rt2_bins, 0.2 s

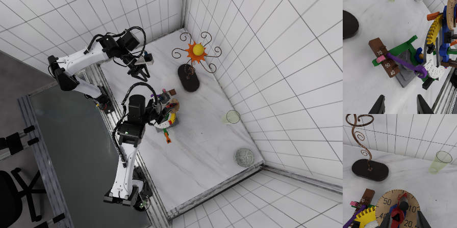R 355 -7 324, 85 8 -52, 15 -98 10, 30. L 323 211 241, 32 -73 -60, -59 -65 48, 39. Camera 297 -149 976, 8 16 -98, 89 -45 0

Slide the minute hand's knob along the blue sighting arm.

0 131 129 127 129 127 128 176 128 128 128 128 128 128 155
